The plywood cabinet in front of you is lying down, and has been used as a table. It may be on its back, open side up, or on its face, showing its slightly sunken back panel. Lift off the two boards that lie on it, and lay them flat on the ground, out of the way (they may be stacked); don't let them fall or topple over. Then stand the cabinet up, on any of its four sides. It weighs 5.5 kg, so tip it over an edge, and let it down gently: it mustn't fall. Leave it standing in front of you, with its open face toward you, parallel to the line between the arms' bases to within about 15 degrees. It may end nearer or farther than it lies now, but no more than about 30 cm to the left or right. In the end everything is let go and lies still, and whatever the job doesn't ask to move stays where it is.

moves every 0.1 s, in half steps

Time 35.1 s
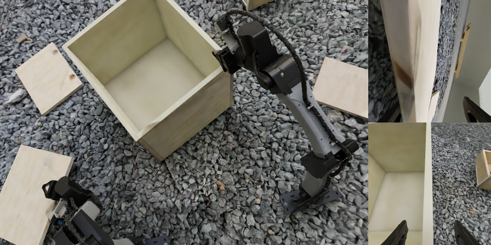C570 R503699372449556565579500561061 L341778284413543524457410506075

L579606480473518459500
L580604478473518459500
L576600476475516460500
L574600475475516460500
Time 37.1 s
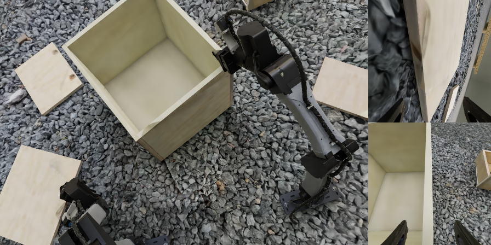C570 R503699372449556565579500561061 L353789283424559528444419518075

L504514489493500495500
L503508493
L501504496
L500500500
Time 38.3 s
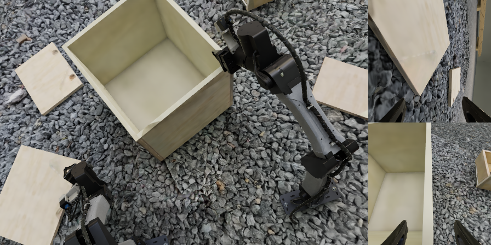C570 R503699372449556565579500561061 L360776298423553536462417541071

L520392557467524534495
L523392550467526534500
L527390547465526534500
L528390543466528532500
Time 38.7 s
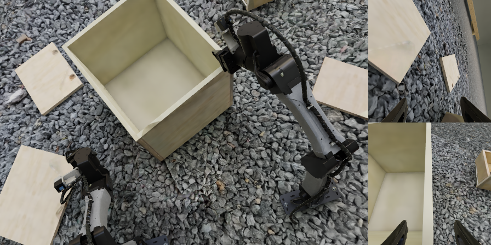C570 R503699372449556565579500561061 L365762309422547542483421559069

L531388540466528532495
L533390537467530530495
L534388533465530529500
L535384531466532527500
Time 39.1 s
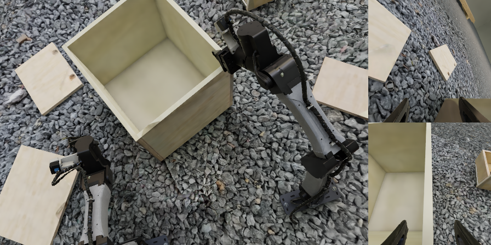C570 R503699372449556565579500561061 L371748317425545548505431572064

L537382527466532527500
L539380522466534525500
L544382519467536524494
L548384519465538523494
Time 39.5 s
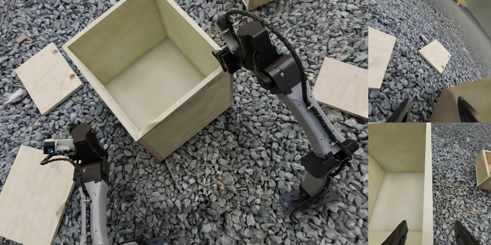C570 R503699372449556565579500561061 L377730323429544555527445579060

L557388520466538521500
L560394522464540520500
L565412526462538520500
L568430529458538520500
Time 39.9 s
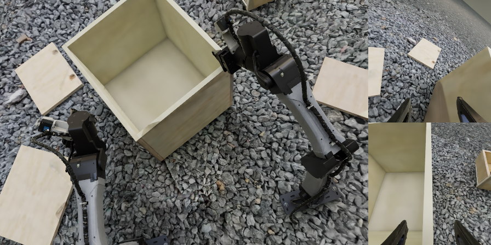C570 R503699372449556565579500561061 L387712329436545562548460578059

L573448529458536518500
L571458526460534519500
L556472516468526515500
L554478517471524514500
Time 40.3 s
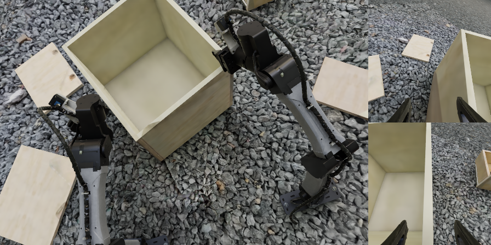C570 R503699372449556565579500561061 L398705335443551565564478573059

L553482519473520513500
L554480521476520512500
L535486509483512510500
L525492501486510509500
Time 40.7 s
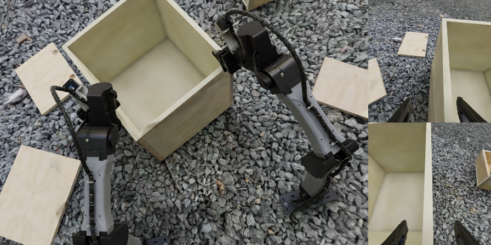C570 R503699372449556565579500561061 L407704340448556565573490567059

L520492499488508508500
L523488507493508508500
L522488509494506509500
L517488507495504507500
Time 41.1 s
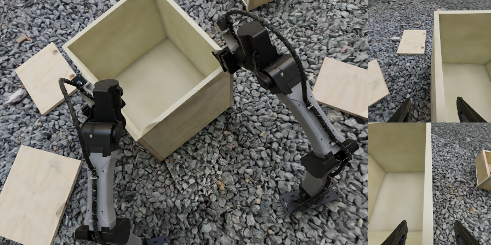C570 R503699372449556565579500561061 L411704341450559564577496564059

L513486505497502507500
L511484504500502506500
L512484503500502506500
L509484504500502506500
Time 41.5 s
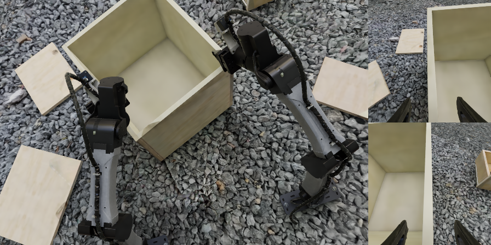C570 R503699372449556565579500561061 L414705342451560563579500561059

L505482504
L500484500
L496484499503496503500
L494484498506496502500
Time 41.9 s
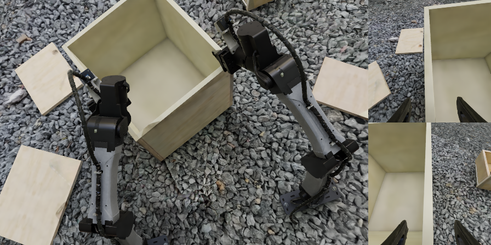C570 R503699372449556565579500561061 L414705343452561563580502560059

L496482500506496502500
L496484500506496502500
L496484500506496502500
L498490499
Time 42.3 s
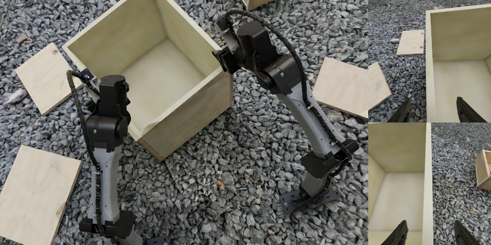C570 R503699372449556565579500561061 L414703343450559563579502561059

L500494500
hold
hold
hold
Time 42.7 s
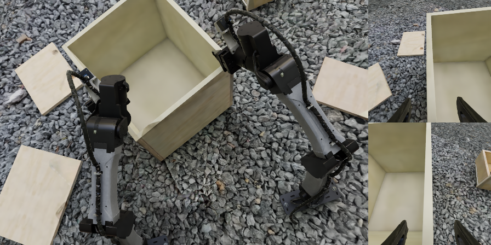C570 R503699372449556565579500561061 L414702343450558564579502561059

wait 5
R491516512495500496500 L484518518497500497500
R483530521490500492500 L472530532492500493500
R483538521488500491500 L473534535492502493500
R488550515484500487500 L470536533490502492500
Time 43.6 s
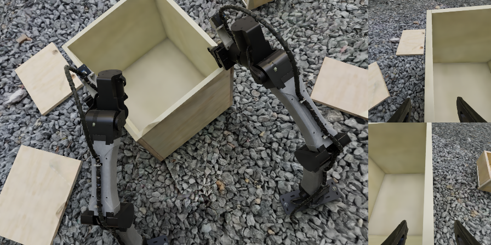C570 R499702376450558564579500562061 L411706347450561561578501563059

R493546506484500487500 L478532524490504492500
R496532505487500490500 L482522523492504493500
R498532499487500490500 L484522519491506494500
R501532498487500490500 L486522514491506494500
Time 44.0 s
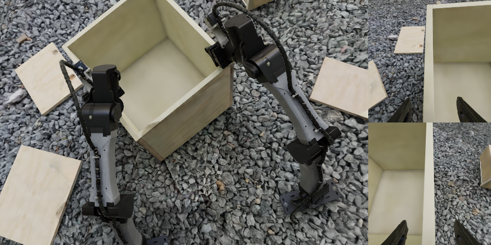C570 R497705378451562562579500562061 L408709351451564560578500563059

R503530499487500490500 L487522510491506496500
R504526495488500491500 L491514505493506497500
R506530496490500492500 L493514506494504498500
R507532494492500493500 L494518504496504499500
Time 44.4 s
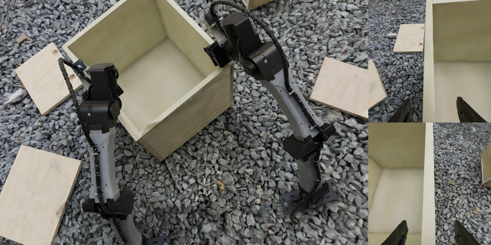C570 R497707379452564560579501562061 L407711352452566559578501563059

R506532496492500493500 L494518504
R506522496495500496500 L494518504
R506504496 L495500502
R506504496501500498460 L495488502504504500460
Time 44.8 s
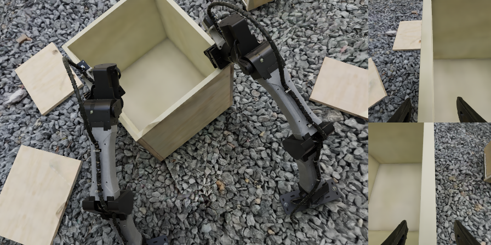C570 R496712380454567558579501562061 L407715353452567557578503563059

R509494495502500501460 L494490500503504499460
R508498490500500500460 L493490497503504499461
R508498490497500501477 L501492503503506499479
R513502494496508500485 L506496507501510498488
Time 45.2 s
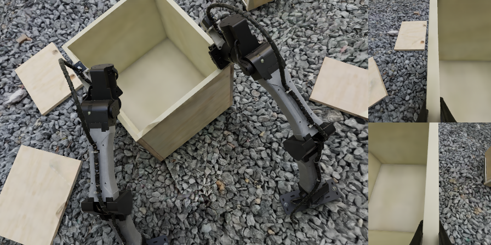C570 R495710379452566558576499565016 L405715352451567556577501564014

R515502495496508500485 L504496506500508500488
R515502495496506500485 L504496506500508500488
R513502494496506500490 L507496505500508500490
R513502494496506500490 L505496504502508501490
R515502495496506500490 L505496504502508501490
R513502494496506500490 L505496504500506500490
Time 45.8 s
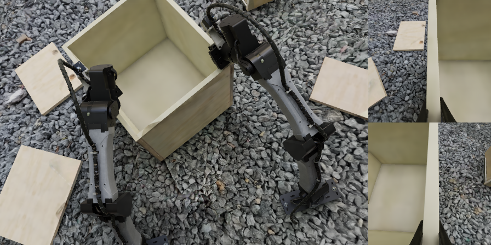C570 R495710379452566558576499564016 L405715352453567557577500563013

R513502494496506500490 L503496503
R515502495496506500490 L501496503
R515502495496506500490 L500496504
R513502494496506500490 L500496504
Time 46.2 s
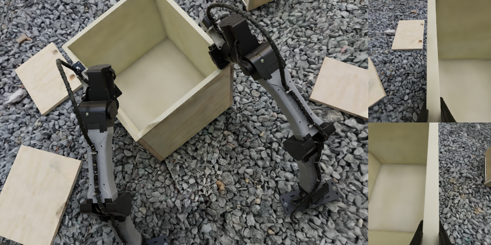C570 R495710379452566558576499564016 L405715352454568557578500562013

R513502494496506500490 L499496504
R513502494496506500490 L499496504
R515502495496506500490 L500496504
R515502495496506500490 L500496504
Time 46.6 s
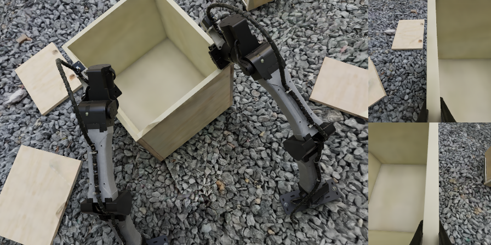C570 R495710379452566558576499564016 L405715352454568557578500562013

R513502494496506500490 L499496504
R515502495496506500490 L499496504
R515502495496506500490 L499496504
R521516480488508493490 L506476496507502505490
R527528465477508487490 L515454489513504505490
R539538451471508482490 L520434482518506503490
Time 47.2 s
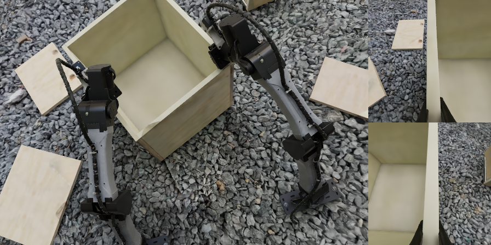C570 R495710380453566558577499563016 L405715352455568557578500562013

R552548434464508477490 L525416475525506503490
R558552428465504475490 L526410472526506504490
R561554423463504475490 L530402469528506505490
R561554421462504476490 L531402465528506505490
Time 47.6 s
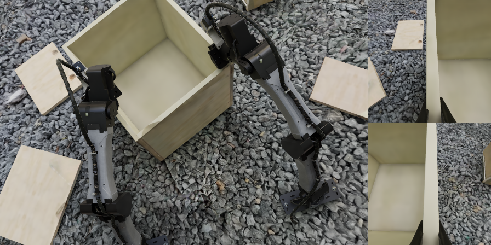C570 R496711379454567558578499563015 L405715352455568558579500562013

R562554419464504477490 L532402463526506504490
R565554418464504477490 L534402462526504504490
R567554417464504477490 L538402459526504504490
R569556413464502477490 L541400452526504506490
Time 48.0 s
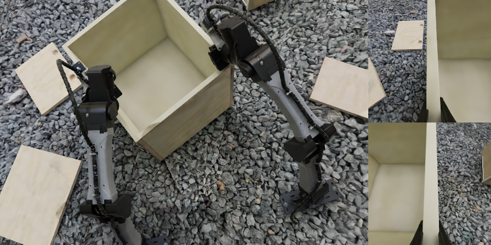C570 R496710379454566560579499562015 L406714352454567558579500562013

R571556408463502479490 L542398448528504507490
R572552406467500480490 L547402441526506506490
R572550404469500481490 L550404438524506505490
R573544402472500485490 L554408433523506507490
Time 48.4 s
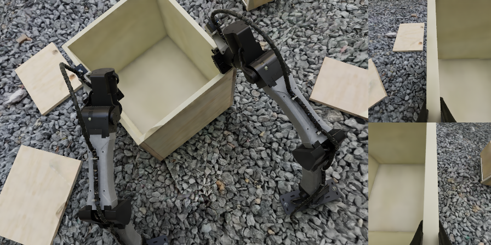C570 R498710376453563562579498562015 L407712350453565560578500562013

R573540402475500488490 L558414430521506506490
R573534402478500489490 L562418425520508508490
R573530402483500493490 L563424422520508508490
R574526400487500495490 L566430419520508510490
